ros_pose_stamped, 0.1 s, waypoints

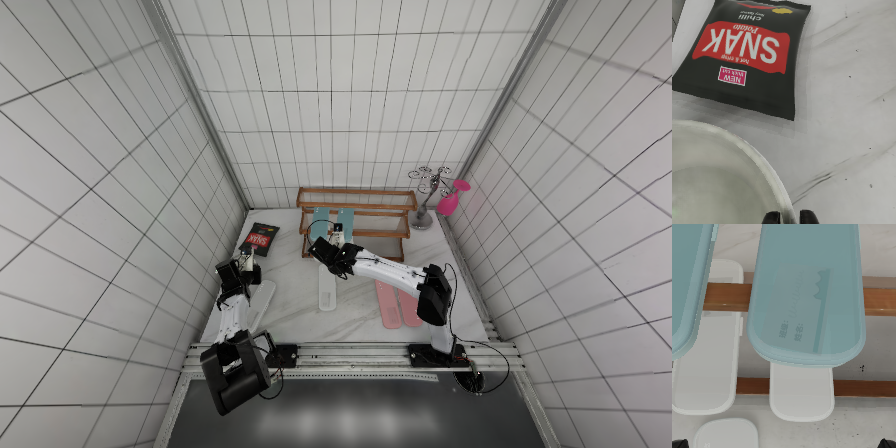R 338 47 193, 76 -7 -65, -5 -100 5, 86. L 300 397 125, 81 3 -58, -1 -100 -6, 9. Camera -127 61 889, 65 0 -76, 0 -100 0
right_pose: {position: {x: 0.3382, y: 0.0474, z: 0.1931}, orientation: {x: 0.907, y: -0.012, z: 0.419, w: 0.032}}
right_gripper: {position: 0.0861}
left_pose: {position: {x: 0.3003, y: 0.3971, z: 0.1253}, orientation: {x: -0.889, y: 0.017, z: -0.457, w: 0.027}}
left_gripper: {position: 0.0094}

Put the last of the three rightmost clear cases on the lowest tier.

right_pose: {position: {x: 0.2789, y: 0.0630, z: 0.1573}, orientation: {x: 0.910, y: -0.025, z: 0.414, w: 0.020}}
right_gripper: {position: 0.0868}
left_pose: {position: {x: 0.3101, y: 0.4020, z: 0.1474}, orientation: {x: -0.878, y: 0.026, z: -0.476, w: 0.042}}
left_gripper: {position: 0.0000}
